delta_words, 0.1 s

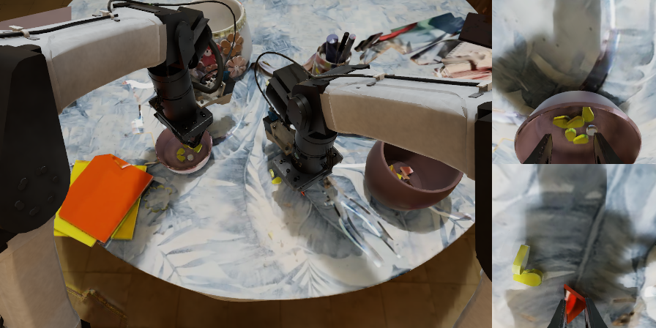R 96 543 245, 1 100 -1, 84 0 54, 17. L -119 514 329, -1 100 -1, 68 0 -73, 38. Camera 556, -1 89 46, 100 1 0

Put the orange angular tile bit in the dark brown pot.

R left 2 up 28 away 8 tipaway 2 tipleft 1 close 17 L right 11 up 44 away 4 tipaway 3 ccw 7 tipright 1 open 1
